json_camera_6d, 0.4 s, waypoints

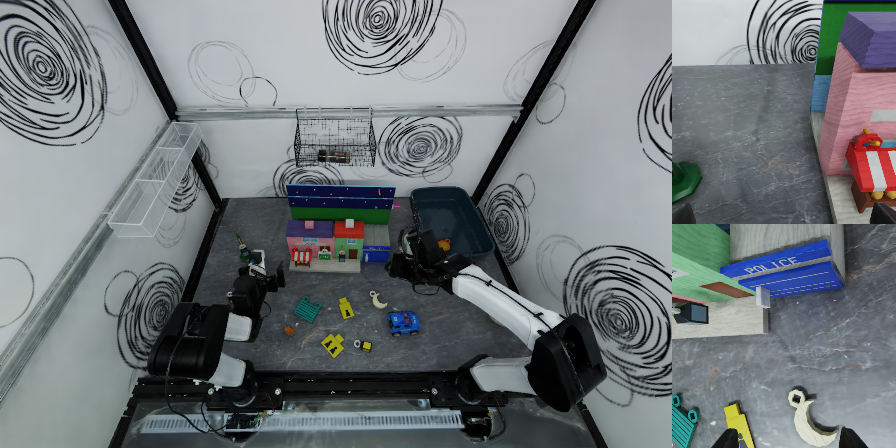R 183 140 847, -34 15 93, 91 31 29, 52. L -226 132 905, 7 -59 80, 100 4 -6, 89. Camera 890, 0 -64 -77
{"right": {"position": [0.183, 0.140, 0.847], "rotation": [0.247, -0.938, 0.242, 0.906, 0.312, 0.285], "gripper": 0.052}, "left": {"position": [-0.226, 0.132, 0.905], "rotation": [0.001, -0.805, -0.593, 0.997, 0.044, -0.058], "gripper": 0.089}}

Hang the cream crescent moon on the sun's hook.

{"right": {"position": [0.157, 0.199, 0.835], "rotation": [-0.496, -0.851, 0.174, 0.848, -0.431, 0.309], "gripper": 0.052}, "left": {"position": [-0.226, 0.132, 0.905], "rotation": [0.001, -0.805, -0.593, 0.997, 0.044, -0.058], "gripper": 0.089}}
